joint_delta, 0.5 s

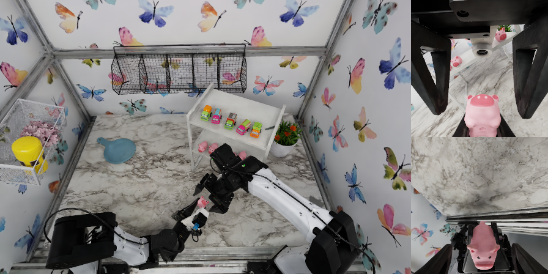R joints 38 79 67 -57 -29 74, 188 -59 181, -5 57 -82, -55 -70 -46, 69. L joints -80 102 26 73 -47 28, 190 -45 153, 84 -55 -3, -49 -72 -49, 23. Camera -122 -61 893, 63 -1 -77, -1 -100 0

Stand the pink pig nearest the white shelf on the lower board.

R503498495507500500501 L500500500500500500497
